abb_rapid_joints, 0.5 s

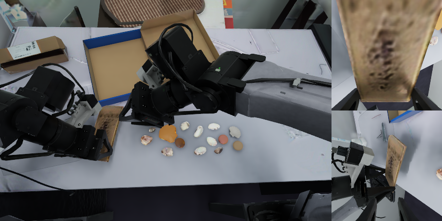R joints 46 100 77 -29 -32 57, 240 78 157, -3 74 -67, -2 -68 -74, 33. L joints -21 78 49 -56 23 -9, 191 172 78, -6 -38 -92, -21 -90 38, 74. Camera 67 23 560, 42 -6 -91, -7 -100 4
T_ROB_R: MoveAbsJ [46.5,100.2,76.6,-29.1,-31.5,57.1], vmax, fine, tool0;
T_ROB_R: g_MoveTo 33.1;
T_ROB_L: MoveAbsJ [-21.0,77.7,49.4,-56.3,22.9,-9.2], vmax, fine, tool0;
T_ROB_L: g_MoveTo 74.3;

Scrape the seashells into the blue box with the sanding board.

T_ROB_R: MoveAbsJ [47.8,102.5,76.9,-23.4,-30.1,59.0], vmax, fine, tool0;
T_ROB_R: g_MoveTo 32.3;
T_ROB_L: MoveAbsJ [-14.9,72.8,48.9,-56.7,35.1,-13.6], vmax, fine, tool0;
T_ROB_L: g_MoveTo 59.8;
